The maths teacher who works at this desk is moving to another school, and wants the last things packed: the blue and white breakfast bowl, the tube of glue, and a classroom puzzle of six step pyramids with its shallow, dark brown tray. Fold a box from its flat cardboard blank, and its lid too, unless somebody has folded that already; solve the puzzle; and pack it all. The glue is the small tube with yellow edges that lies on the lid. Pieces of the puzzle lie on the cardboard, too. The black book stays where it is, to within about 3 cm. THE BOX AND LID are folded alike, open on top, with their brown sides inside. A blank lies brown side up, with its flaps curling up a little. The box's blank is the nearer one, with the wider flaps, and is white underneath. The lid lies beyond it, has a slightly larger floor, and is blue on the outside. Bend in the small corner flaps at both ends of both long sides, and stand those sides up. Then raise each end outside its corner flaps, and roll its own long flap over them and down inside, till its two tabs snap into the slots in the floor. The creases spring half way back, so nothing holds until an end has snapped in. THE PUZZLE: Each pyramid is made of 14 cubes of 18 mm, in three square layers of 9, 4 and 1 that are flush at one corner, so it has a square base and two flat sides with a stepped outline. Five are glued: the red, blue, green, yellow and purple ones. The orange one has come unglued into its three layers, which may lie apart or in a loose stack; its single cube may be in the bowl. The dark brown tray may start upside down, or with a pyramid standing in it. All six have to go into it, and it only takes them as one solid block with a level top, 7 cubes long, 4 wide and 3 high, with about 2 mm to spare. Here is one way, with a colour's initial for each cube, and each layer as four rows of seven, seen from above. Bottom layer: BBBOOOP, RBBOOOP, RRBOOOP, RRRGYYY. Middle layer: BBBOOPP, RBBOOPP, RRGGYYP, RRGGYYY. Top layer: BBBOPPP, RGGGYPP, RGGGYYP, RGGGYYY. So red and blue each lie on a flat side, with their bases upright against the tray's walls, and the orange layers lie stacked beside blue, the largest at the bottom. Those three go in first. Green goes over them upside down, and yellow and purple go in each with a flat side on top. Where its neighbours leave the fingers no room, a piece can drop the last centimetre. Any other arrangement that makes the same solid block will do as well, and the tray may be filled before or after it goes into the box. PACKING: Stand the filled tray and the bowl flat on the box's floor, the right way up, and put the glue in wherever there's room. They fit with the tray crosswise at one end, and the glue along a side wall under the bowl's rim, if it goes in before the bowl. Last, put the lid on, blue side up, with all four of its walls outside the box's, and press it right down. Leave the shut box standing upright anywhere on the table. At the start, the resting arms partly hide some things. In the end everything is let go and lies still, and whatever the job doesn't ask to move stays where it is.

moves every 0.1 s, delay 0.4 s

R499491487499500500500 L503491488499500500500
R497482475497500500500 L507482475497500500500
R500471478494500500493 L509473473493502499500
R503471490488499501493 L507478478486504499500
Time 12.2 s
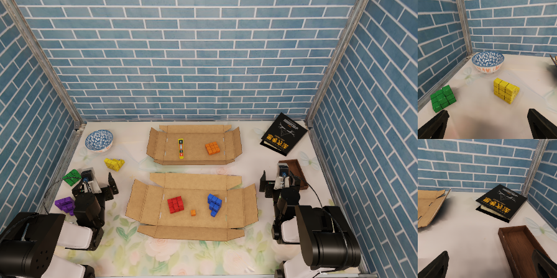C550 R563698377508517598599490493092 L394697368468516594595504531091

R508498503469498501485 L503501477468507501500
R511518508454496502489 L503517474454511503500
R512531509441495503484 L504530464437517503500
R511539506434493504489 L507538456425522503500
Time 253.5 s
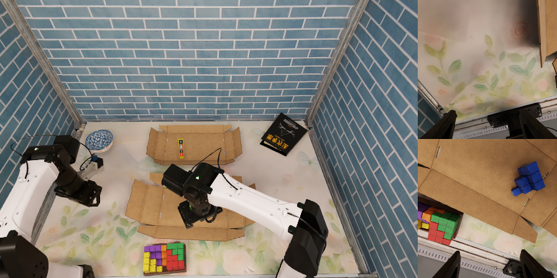C550 R495685331497600508585498553066 L401685338502600502595499468073

R505549521496476499500 L494501495498500503500
R497541509498485500500 L494501495498500503500
R492530506499490501500 L494501494498500503500
R490513508502494502500 L497500495497500502500
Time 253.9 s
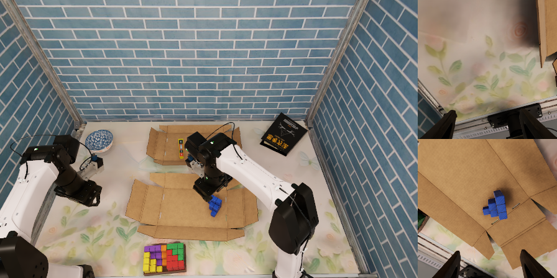C550 R504689350499600501564500577066 L401685338502600503595499468073

R492508505502496501500 L500498496497500501500
R494508503 L500498496497500501500
R494508503 L500498497
R495508503 L499498498
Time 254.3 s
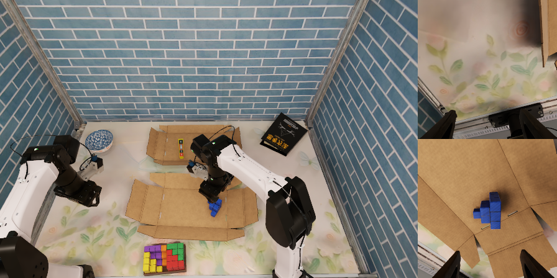C550 R505696351500600498555501584066 L400685337500600502595501468073

R495508504 L499498499
R495508504 L499498499
R495508504 L499498499
R495508504 L499498499
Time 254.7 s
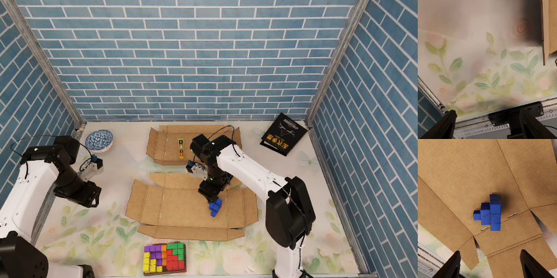C550 R504696351500600499554501584066 L400685337500600501595500468073

R495508504 L499498499
R495508503
R497508502
R499507501
R500506501
R500506500
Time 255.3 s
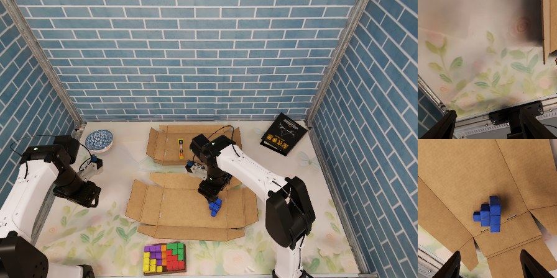C550 R503696352499600500553501585066 L400684337500600501595501468073

R500506500
R501506500
R501506500
R501506500
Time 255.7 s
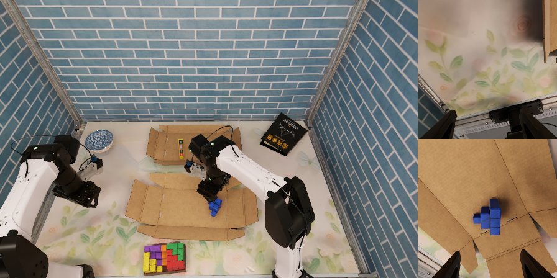C550 R503696352499600500553500585066 L400684336499600500595500468073

R501506500
R501506500
R501505500
R500504501
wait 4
R500518500
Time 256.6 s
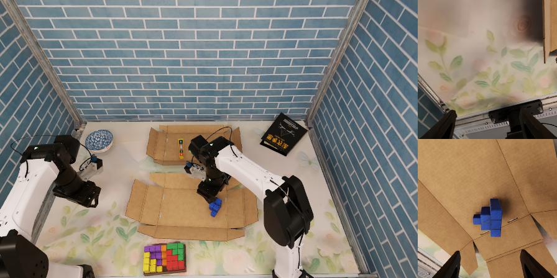C550 R503698352500600499553501585066 L400684336499600500595500468073

R500536499499500500500
R500543499
R497539504
R493530507503500503500
R494525507503500503500
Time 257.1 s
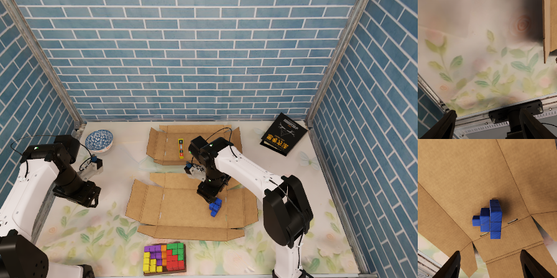C550 R504703351501600498553501585066 L400684336499600500595500468073

R495522506502500503500
R496521505502500503500
R497514504
R497507503
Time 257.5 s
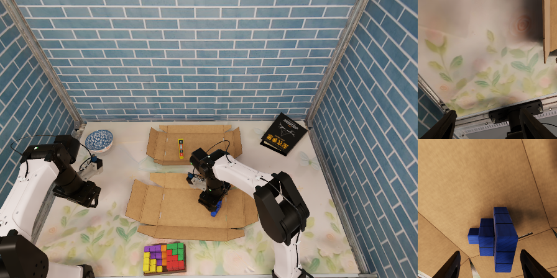C550 R504715350502600497552502585066 L400684336499600500595500468073

R496497506502501502500
R496492506502501501500
R497492505
R497492505
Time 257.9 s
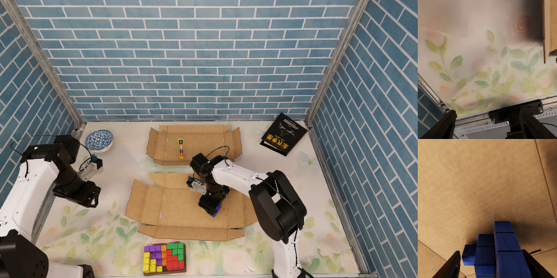C550 R504720351501600498552501585066 L400684336499600500595500468073

R498493504
R499495502
R499495502
R499495502
